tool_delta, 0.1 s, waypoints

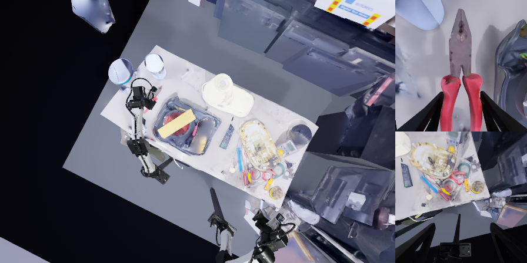R 389 1091 -436, 32 87 38, 77 -1 -63, 94. L -324 1310 272, 16 94 29, 80 5 -60, 63. Camera 1416, 0 100 4, 100 0 0

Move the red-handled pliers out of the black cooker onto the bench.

R500500500 L490487551492500501459
